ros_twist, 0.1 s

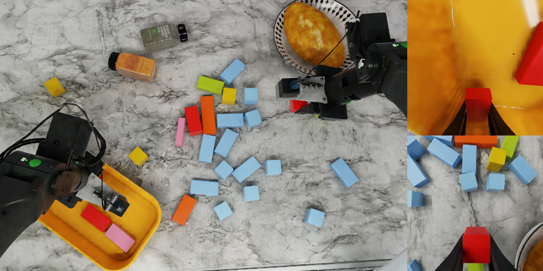R 386 -218 66, 7 47 -88, 100 -1 7, 28. L 265 237 35, 15 7 -99, -80 60 -8, 28. Camera 152 -3 749, 25 -1 -97, -6 -100 0

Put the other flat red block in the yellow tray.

right_twist: {linear: {x: -0.006, y: -0.010, z: -0.032}, angular: {x: 0.02, y: 0.02, z: -0.05}}
right_gripper: {position: 0.000}
left_twist: {linear: {x: 0.000, y: 0.000, z: 0.000}, angular: {x: 0.00, y: 0.00, z: 0.00}}
left_gripper: {position: 0.000}
